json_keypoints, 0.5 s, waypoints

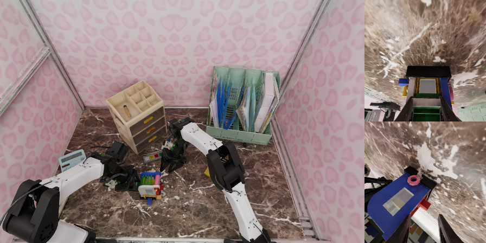R 295 28 90, -46 48 -75, 13 -80 -59, 42. L 229 153 70, -1 -42 -91, 100 -2 0, 35. Camera -103 -57 912, 63 2 -77, 1 -100 -1
{"right": {"points": [349.9, -29.7, 180.3, 290.9, 52.5, 108.7, 299.0, 3.3, 72.1]}, "left": {"points": [230.4, 203.4, 178.9, 256.6, 152.0, 70.2, 201.8, 153.2, 70.2]}}

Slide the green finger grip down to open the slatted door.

{"right": {"points": [350.0, -29.7, 180.2, 290.9, 52.9, 108.9, 299.0, 3.0, 71.9]}, "left": {"points": [231.9, 203.2, 157.1, 251.9, 151.8, 48.5, 210.5, 152.7, 48.3]}}
